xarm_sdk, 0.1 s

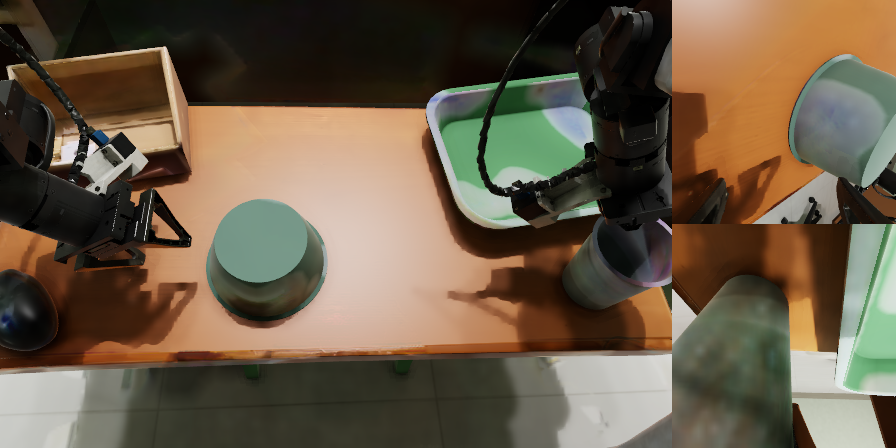R 295 -354 100, -16 -47 -87, 99 -11 -12, 8. L 291 184 54, 0 -57 -82, 2 -82 57, 78. Camera 59 -2 562, 45 -4 -89, -3 -100 3
right.set_servo_cartesian([294.9, -353.7, 99.6, -171.9, 29.0, 87.6])
right.set_gripper_position(72)
left.set_servo_cartesian([291.4, 184.4, 53.9, 145.3, 0.6, 0.7])
left.set_gripper_position(714)

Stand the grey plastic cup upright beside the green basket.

right.set_servo_cartesian([298.0, -353.1, 98.4, -172.5, 28.6, 87.8])
right.set_gripper_position(0)
left.set_gripper_position(712)
